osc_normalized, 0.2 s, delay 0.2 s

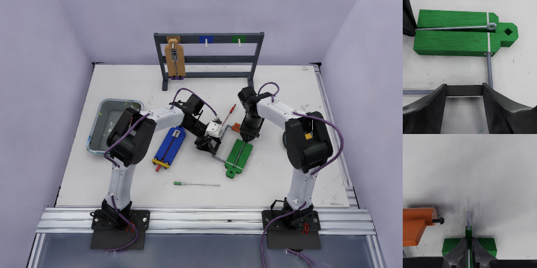R 318 -169 24, 11 -6 -99, -43 -90 1, 7. L 277 -45 37, -38 -81 -45, -91 41 4, 48. Camera -148 8 966, 46 1 -89, 0 -100 -1

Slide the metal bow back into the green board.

[0.002, 0.001, 0.001, -0.004, -0.027, -0.002, 1.00, 0.000, 0.000, 0.000, 0.000, 0.000, 0.000, 0.89]
